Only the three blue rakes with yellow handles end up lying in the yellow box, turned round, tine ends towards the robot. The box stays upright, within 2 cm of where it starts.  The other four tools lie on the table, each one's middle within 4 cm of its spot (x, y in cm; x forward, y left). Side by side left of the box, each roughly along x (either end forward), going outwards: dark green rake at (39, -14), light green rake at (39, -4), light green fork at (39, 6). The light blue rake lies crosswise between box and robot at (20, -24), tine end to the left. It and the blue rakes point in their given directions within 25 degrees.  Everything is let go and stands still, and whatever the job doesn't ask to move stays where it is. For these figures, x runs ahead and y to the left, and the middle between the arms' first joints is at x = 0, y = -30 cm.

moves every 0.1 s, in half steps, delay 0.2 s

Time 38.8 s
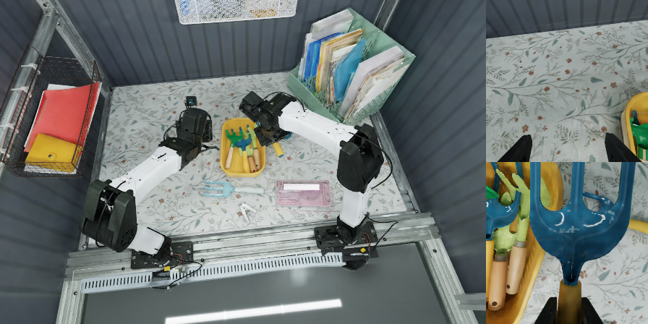C563 R528700378508595530587478544019 L462692386489565575599512505058

R558478531501380514490 L601542418419504535487
R558480525501380514490 L585546421421504535482
R561482519501378514490 L569552424423506533488
R553490511501378514490 L522572436433504530493
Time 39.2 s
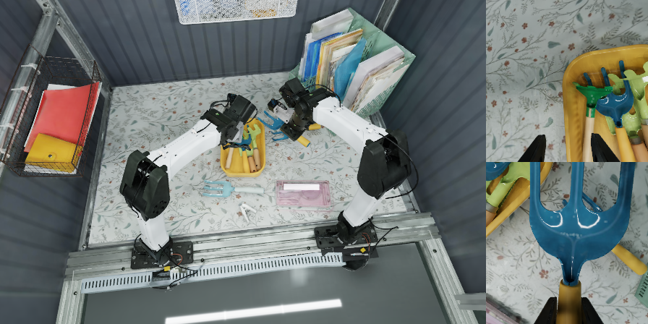C563 R544701384491597524558486580019 L488696381485585551597523491034

R548500504497380514490 L482586448443502527500
R518536500497400514490 L457576458458500520500
R495570494495420514490 L462554477475498514500
R475596486495438514490 L471530485485498509500
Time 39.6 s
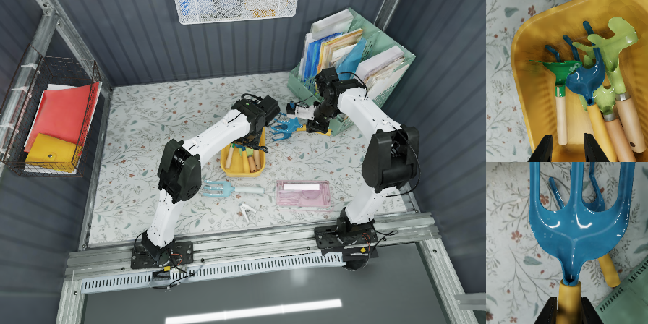C563 R559703389479597513516490598019 L493707376477593529594529481027

R473608490495450512490 L479522484487500507500
R476588500495466512490 L485516487489500507500
R475564506493478509490 L485516487489500507500
R475532508493486509490 L483516486489500507500
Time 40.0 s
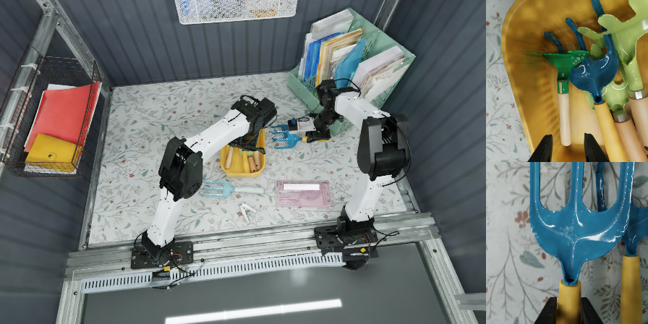C563 R558721385477597499491498600019 L492709376476593526594529481027

R478512504493492509490 L483516486491500507500
R479494506497494510490 L483516486491500507500
R482488502497496508490 L483516486491500507500
R482488498497496508490 L483512486491500507500
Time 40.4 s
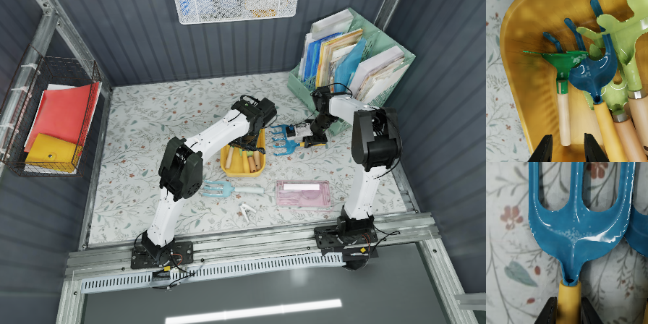C563 R558727387477597496487502599019 L492709376476594526594529481027

R484488497497496508490 L483512486491500507500
R484490495497496508490 L483512486491500507500
R484490495497496508490 L483512486491500507500
R484490495497496508490 L483512486491500507500
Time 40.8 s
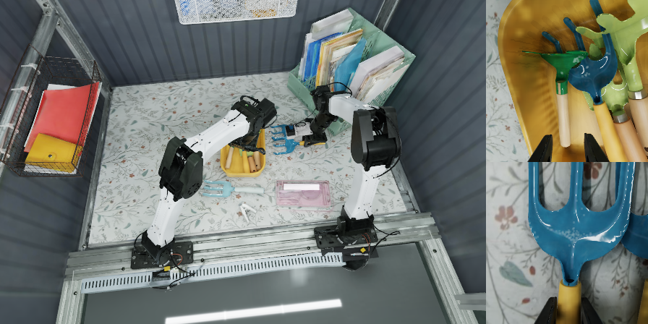C563 R558727387477597496487501599019 L492709376476594526594529480027

R485490493497496508490 L483510486489500507500
R485490493497496508490 L483512486489500507500
R484490495497498508490 L483510486491498507500
R484490495497498508490 L485510487491498507500
R484490495497498508490 L485510487491498507500
R484490495497498508490 L485510487491500507500
R484490495497498508490 L485510489491500507500
R484490495497498508490 L485510489491500507500
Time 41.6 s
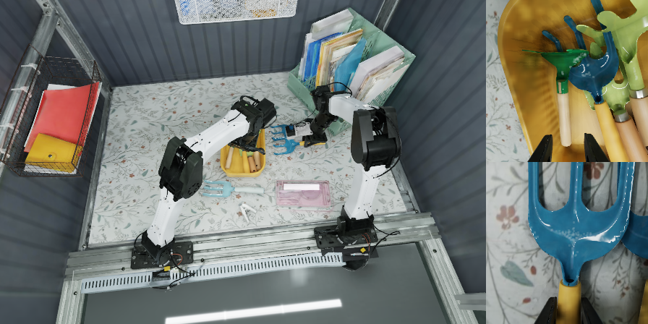C563 R558727387477597496487501599019 L492709376476594526594529480027

R486490497497498508490 L487510489492498505500
R488492497 L487510489492498505500
R492496497 L487510489492498505500
R496498498 L485510489493498507500
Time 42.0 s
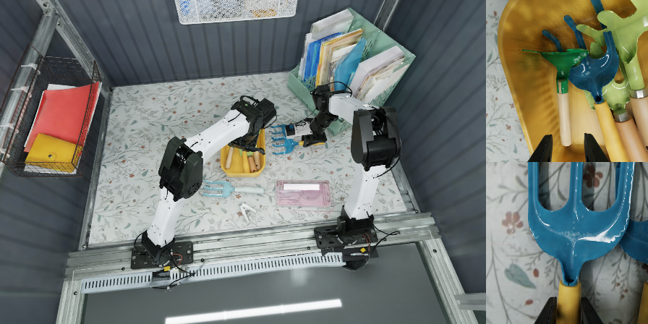C563 R557726387474596495486502599019 L492709376476594526594529480027

R496500498 L485510489493500507500
L487510491494500505500
L489510491494500505500
L489508491494498505500
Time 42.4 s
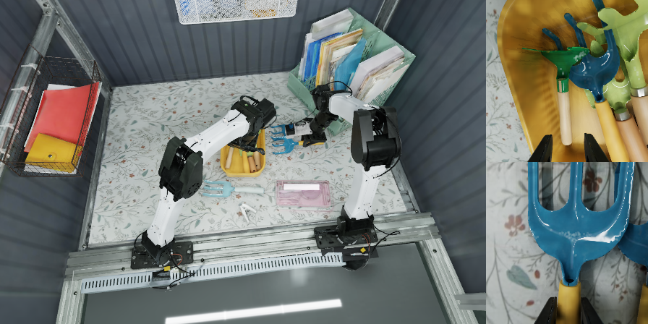C563 R556726387474596494486502599019 L491710376476594525593530480027

L489508491494498505500
L489508491494498505500
L491508493495500506500
L493508493496500504500
L493508493496500504500
L493508493496500504500
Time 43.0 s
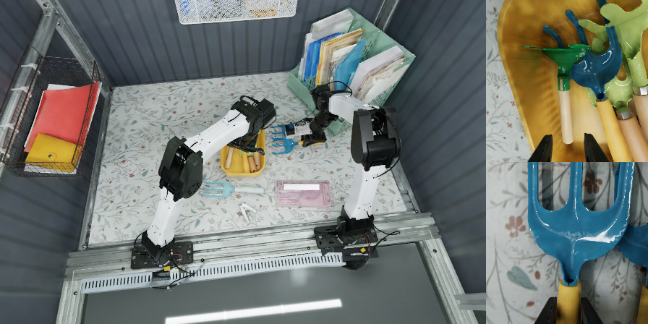C563 R556726386473596494486502599019 L491710375475594524593530480027

L493508493496498504500
R500500500500500500514 L488534503496494504500
R500500500500500500513 L483560513496490504500
R500486500500500500511 L479578516496490504500
R500470500 L478582518498492502500
R504432500 L484564517
R508400499 L492548517
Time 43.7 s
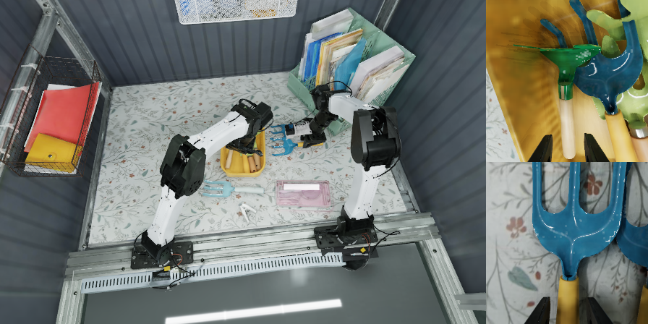C563 R556725387473596494486503599030 L487719376472594520593532482027

R514370497 L498534518
R519352490 L499532514
R518390481 L497524508
R516436473 L498516502
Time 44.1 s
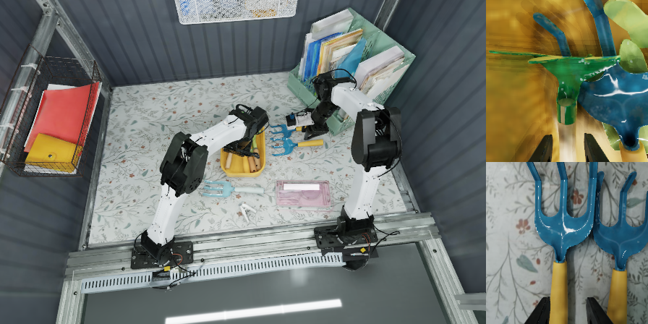C563 R555709390473596495485500599030 L486725379473594522594531484027

R515478469492502497500 L498510500
R512490479494502497500 L498508500
R511490489 L498508498
R509490493 L496508498
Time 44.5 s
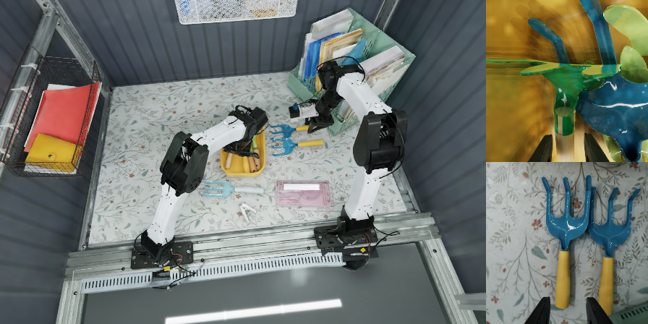C563 R556702388473596493484503599030 L486726379473594522594530484027

R510490497 L496508498
R510490497 L496508498
R508490497 L496508498
R508490497 L496508498
R508490497 L496508498
R510490499 L496508498
R510490499 L496508498
R508490499 L496506498
R508490499 L498504498
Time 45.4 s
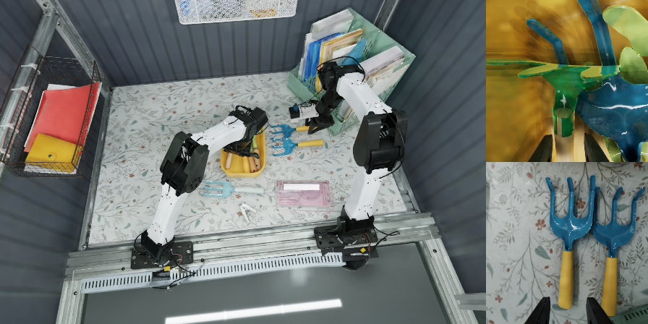C563 R556702387473596492484504599030 L486727379473594522594531484027

R508490499
R508490499
R508490499
R508490499
R506492499
R504496498
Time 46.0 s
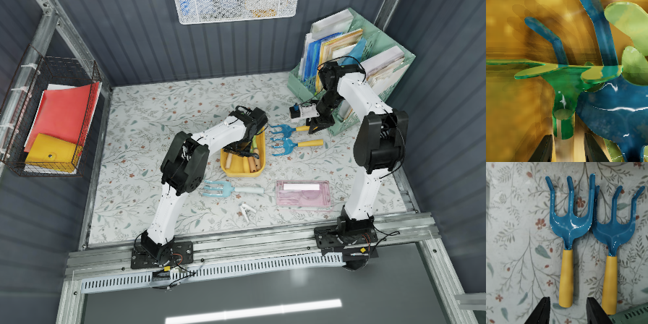C563 R557702387473596493485503599030 L486727379473594522594531484027

hold
hold
hold
hold
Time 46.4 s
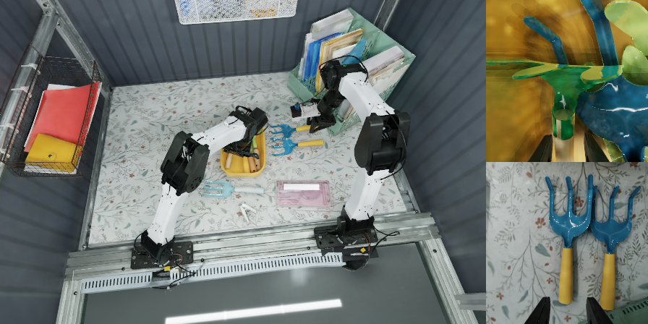C563 R557701387473596494485502599030 L486727379473594522594531484027

L498500500500500500473
L498500500500500500473
L500500500500500500486
L500498500500500500486
L500498500500500500486
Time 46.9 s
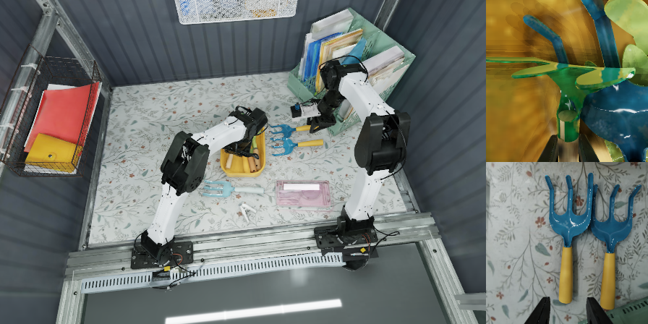C563 R558701387473596494485502599030 L486727379473594522594531483016

L500482500
L500466500
L502432500
L508398503
L512374503
L510366497
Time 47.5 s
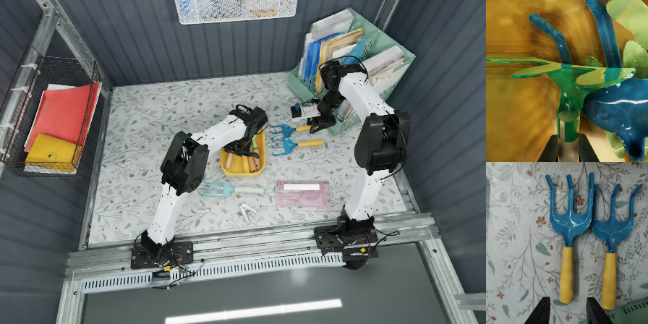C563 R558701387474596494485502599030 L486722379472594521593531483016

R459500484502528502500 L503370488
R418498469502558502500 L497378484
R385492460506582505500 L463414485496492496490
R370480471511596507500 L431448484495486488490
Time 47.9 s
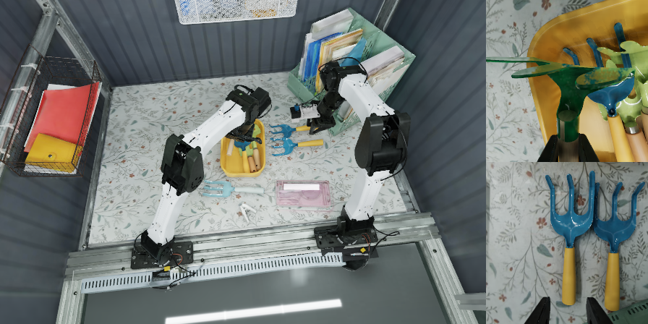C563 R555703383474596493494505600030 L489701383476594525595529485016

R375482483513608509500 L386480490500476472490
R378488489513616509500 L364474518514468455490
R378492491511618509500 L376476535527468446490
R378490491513620511500 L405484552537472443490
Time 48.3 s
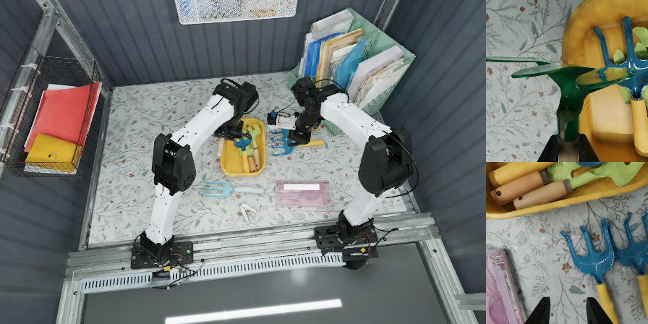C563 R534702372476597506532502595030 L470702378477597512597524494016

R380486492515622513500 L462526547530486456490
R382486492515624513500 L503558540523498470490
R386496500515622513500 L529576539520504480490
R393506507515622513500 L529586537517504483490
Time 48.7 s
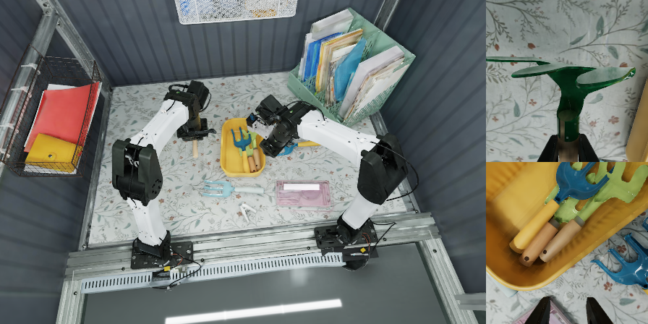C563 R515701364483596520572499569030 L453709380492598516599506512016

R430538522511602509500 L523574536511502489490
R461560539511584507500 L521558534505502492490
R484560543509556507500 L517526534502502496490
R486544545511536507500 L514506527500502496490
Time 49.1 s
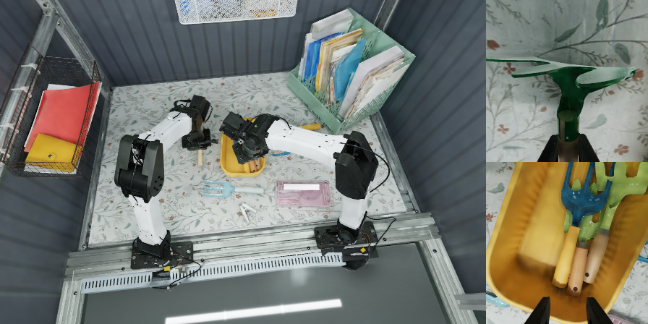C563 R501706362493596529595498530030 L456725380496599515599502511016

R487522537511522509500 L512492523502502496514
R485514531512514505500 L511490517502502496513
R488512523510510503500 L507488511502502496511
R490512521508508503500 L507484513
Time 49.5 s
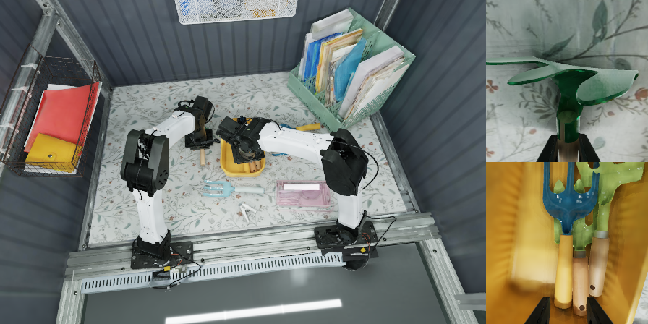C563 R500710365495595531598499518030 L456727383496599514599502511027

R490512519508506501500 L509482515506500497500
R490512517506506501500 L509482515506500497500
R492512517506506501500 L509468515506500497500
R492512517506506501500 L509454517506500497500
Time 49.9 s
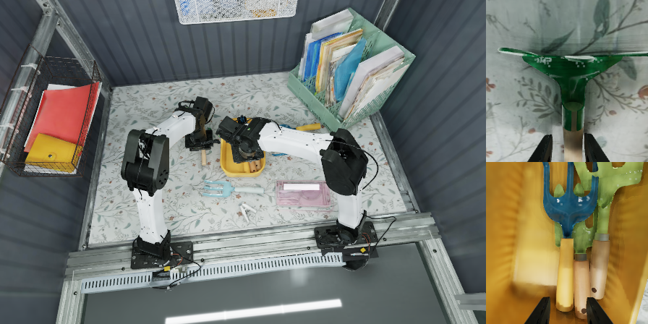C563 R500710366495595532599500517030 L456727382496599513599502510027

R492512517506506501500 L509418515506500497500
R492512517506506501500 L507386511506500497500
R492512517506506501500 L502364500506500497500
R493510515506504501500 L495350488506500497500
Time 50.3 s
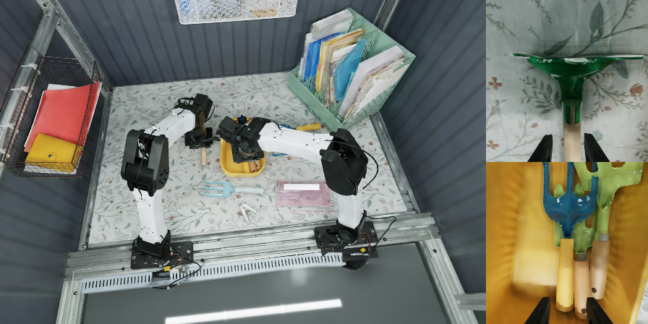C563 R500711366495595532599500517030 L457722384496599513599503510027

R495504512506504501500 L469366465506500497500
R495498510 L446388451506500497500
R497496506 L419420435
R498498504 L406444426
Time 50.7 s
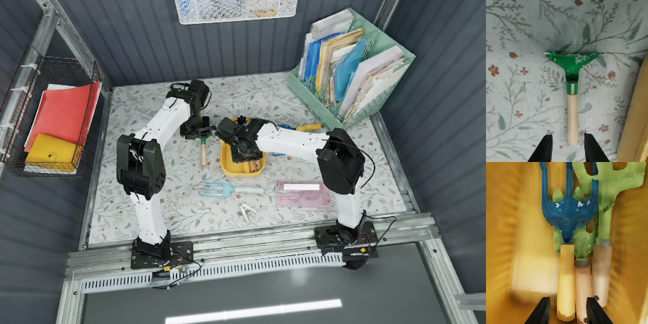C563 R500712367496594534599499515030 L454705381497599515599502511027

R496498504 L438464446
R496498504 L474470476504506498500
R496498504 L502474498508508497500
R496498502 L512478503508508497500
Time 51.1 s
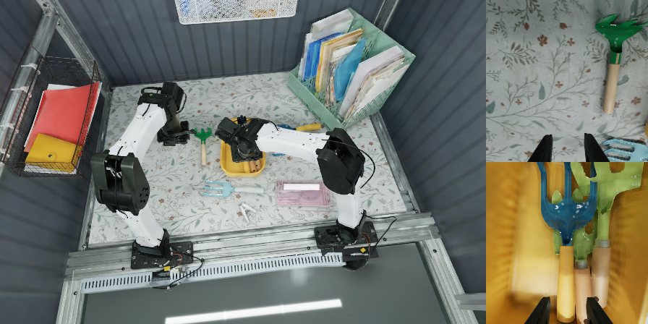C563 R500712367496594534599499514030 L440700372496599512599503514027

R496496504 L512478505508506497500
R496496502 L510478503508504497500
R496496502 L512478505508504497500
R496498502 L512478505508504497500
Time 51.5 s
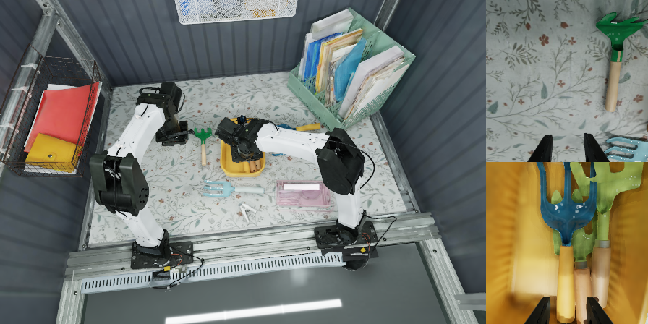C563 R500712367496594534599499514030 L440700372496599512599503512027

R496496502 L510478505508504497500
R496496502 L510478505508504497500
R496496502 L512478505508504497500
R496498502 L512478505508502497500
R496498502 L510478505508502497500
R498498502 L510478505508502497500
R498496502 L510478505508502497500
R498496502 L510478505508502497500
R496496502 L510478505508502497500
R496496502 L510478505508502497500
R496496502 L508478505508502497500
R498496502 L506482505508502497500
R498496502 L502488504
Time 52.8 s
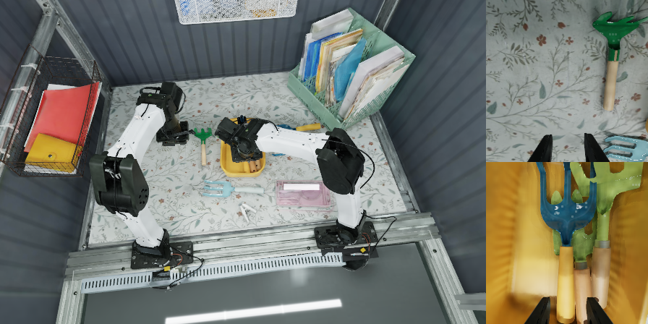C563 R500712368496594534599499514030 L441699372497599514599502511027

R498496502 L502494504
R496496502
R496496502
R496496502 L500498504
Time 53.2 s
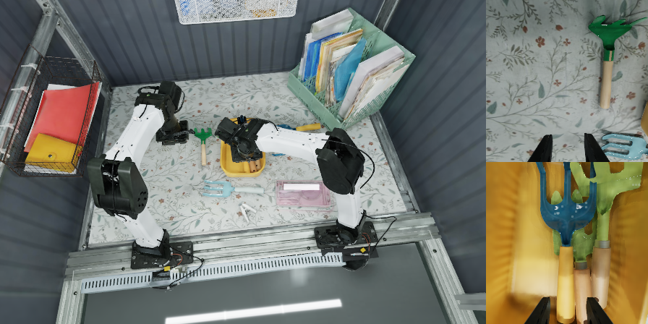C563 R500712368496594534599499514030 L441698371498599515599501511027

R494520520 L500498504
R491542535
R490560541
R493564538
R490550525
R491544515
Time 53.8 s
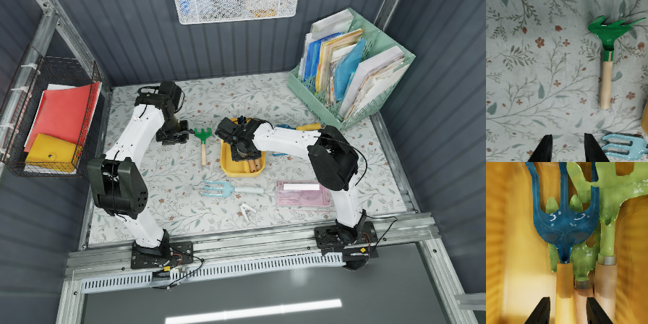C563 R499720373498594534599498511030 L441698372498599515599501510027

R493536509
R497532508
R500522504
R502516498
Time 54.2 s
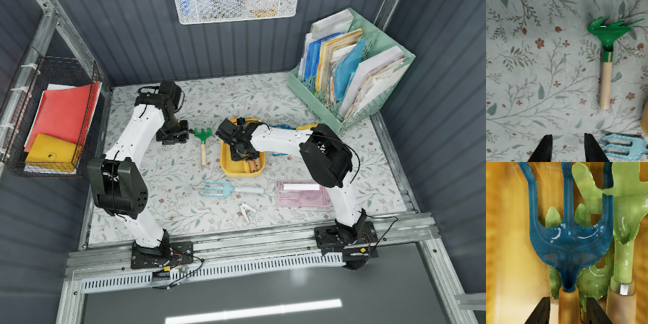C563 R498726376497593536599499512030 L441698372498599516599500510027

R503512494
R503510492
R503510492
R503510492
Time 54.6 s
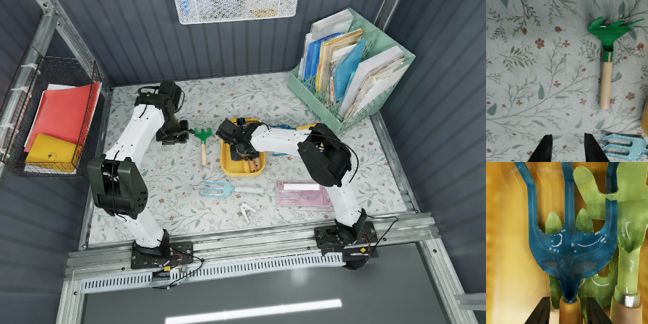C563 R498726377496593536599500512030 L441698372498599516599500510027

R503510492
R503510492
R503510492
R503510492
R503508492
R503508492
R505506492
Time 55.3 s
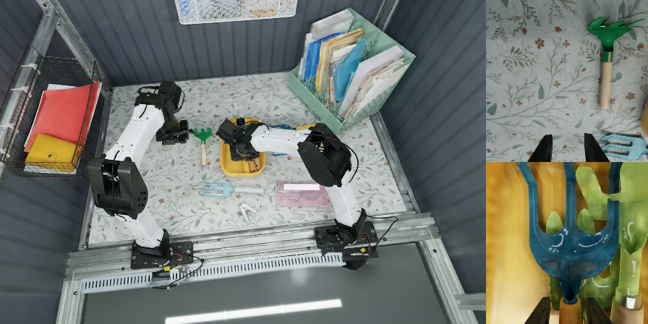C563 R498727377496593537599499514030 L441698372498599516599500510027

R505506492
R505506492
R505506492
R505506492
R505506492
R505504492
R505504492
R503504492
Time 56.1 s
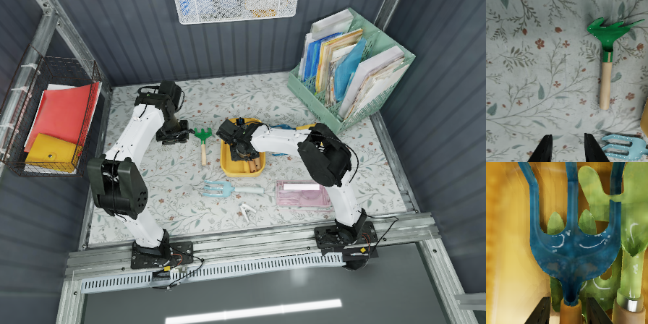C563 R498727377495593536599500514030 L441698372498599516599500510027

R503504494
R503504494
R503504494
R503504494
R503504494496500500470
R503504494496502500470
R501502494498502500484
R501502494498500500484
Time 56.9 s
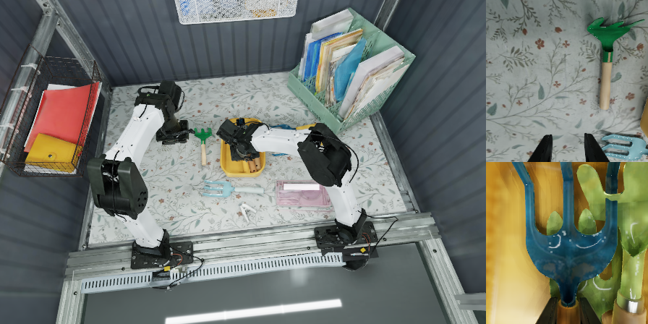C563 R498727377495593536599500514017 L441698372498599516599500510027

R502502496498500500484
R502484496
R502468496
R500432496
R500398496
R496366502
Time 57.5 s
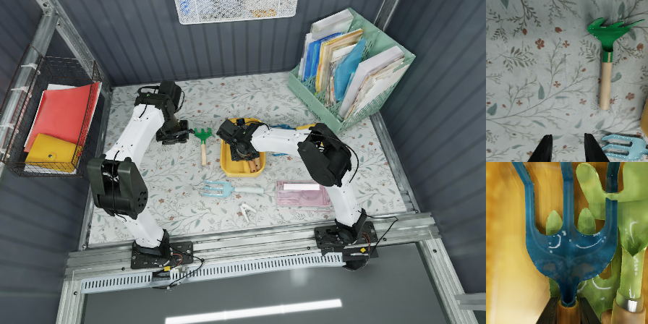C563 R498727376496594534599499514017 L441698372498599516599500510027

R496346504506502505490
R502336504507502507490
R510336503507502507490
R538368497508480503490
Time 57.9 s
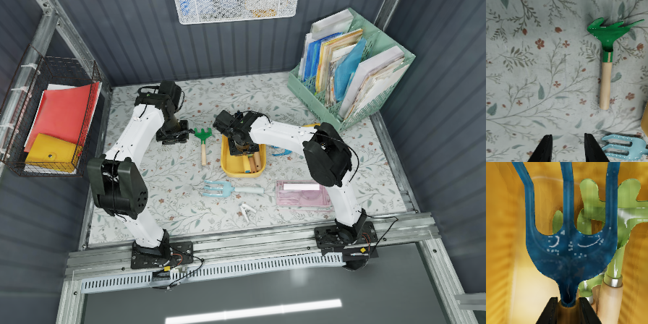C563 R497712376497595531599498515017 L441698372498599516599500510027

R561400493510458501490
R587434491510434501490
R593452496512418503490
R582460501515406507490 L548502504503498494500
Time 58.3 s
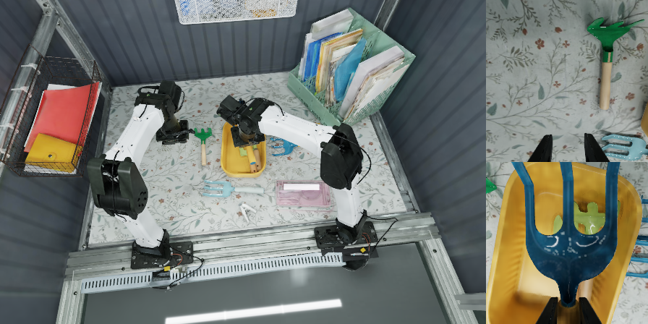C563 R506701374495595529596496528017 L441698372498599516599500510027

R570460506519398510490 L598502506505498488500
R564460506521392512490 L639504512508496483500
R562462503521390512490 L653508515508494481500
R564466502521388512490 L649516521506488478500
